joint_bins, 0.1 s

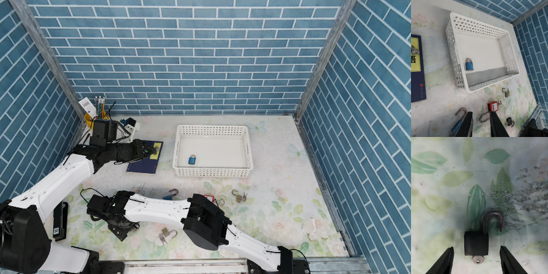R joints 75 146 131 -62 7 22, 155 215 29, 15 17 -97, 78 -62 2, 58. L joints -12 83 62 -24 34 -24, 358 133 209, 46 -66 -59, -23 -73 64, 21. Camera -130 -51 868, 64 -2 -77, -1 -100 1

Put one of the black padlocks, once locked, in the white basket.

128 128 128 128 128 128 161 128 128 128 128 128 128 57
